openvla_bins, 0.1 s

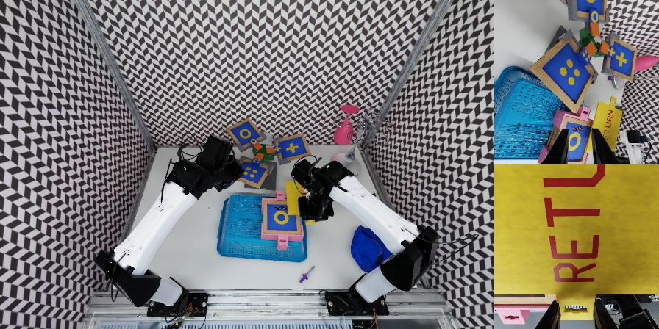R 215 185 759, 3 64 77, 100 1 -4, 31. L -32 26 729, 37 0 93, 73 -61 -30, 24. Camera 905, -1 -63 -78

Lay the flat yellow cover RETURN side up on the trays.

128 128 128 129 128 128 0 128 128 128 128 128 128 64
